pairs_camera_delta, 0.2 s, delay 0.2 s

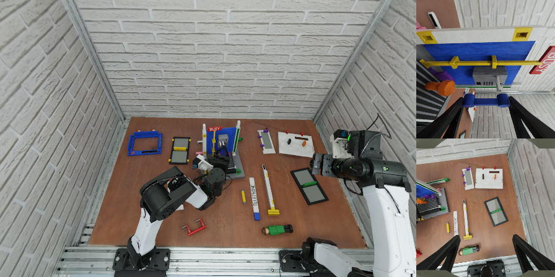R 405 93 703, 7 8 99, 99 13 -8, 88. L 65 67 908, 22 -74 64, 4 -65 -76, 71. Camera 897, 1 -62 -78

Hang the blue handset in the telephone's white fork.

R: rotation rx=-0.1 ry=+0.0 rz=+0.0 grip=-1 | L: position x=+0 y=-13 z=-7 rotation rx=+2.0 ry=+1.1 rz=-1.8 grip=-12
